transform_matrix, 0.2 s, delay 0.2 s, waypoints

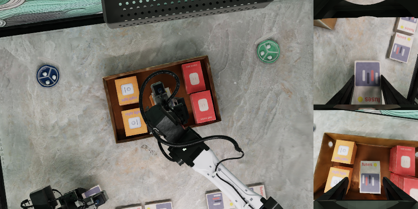R 451 14 110, 53 15 -83, 21 -98 -3, 77. L 197 269 65, 14 -46 -88, -95 -30 1, 57. Camera 406 35 1273, 4 -1 -100, -14 -99 0
right matrix: 0.818 0.215 0.534 0.451 0.160 -0.976 0.147 0.014 0.553 -0.035 -0.832 0.110; gripper: 0.077
left matrix: 0.270 -0.953 0.138 0.197 -0.833 -0.303 -0.462 0.269 0.482 0.010 -0.876 0.065; gripper: 0.057

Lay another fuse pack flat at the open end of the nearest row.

right matrix: 0.821 0.186 0.540 0.459 0.150 -0.982 0.111 0.008 0.551 -0.010 -0.835 0.100; gripper: 0.078
left matrix: 0.067 -0.997 0.037 0.152 -0.847 -0.076 -0.526 0.271 0.527 0.004 -0.850 0.045; gripper: 0.044
